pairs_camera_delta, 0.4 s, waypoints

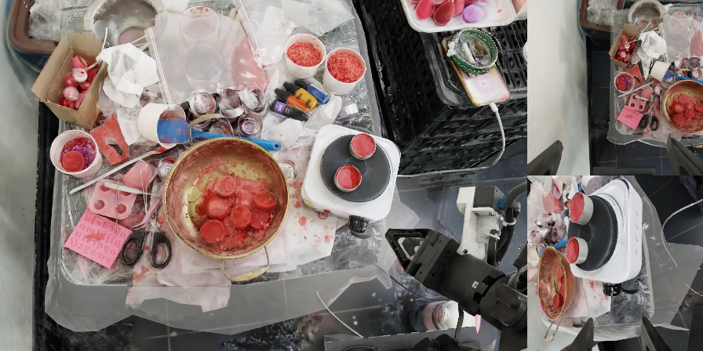R 192 91 609, -47 -33 82, 72 40 57, 39. L -300 -35 373, -7 -19 98, 100 -8 6, 92. Camera 678, 5 -30 -95

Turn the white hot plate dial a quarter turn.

R: position x=-13 y=+1 z=+13 rotation rx=+2.0 ry=-4.3 rz=+2.9 grip=-1
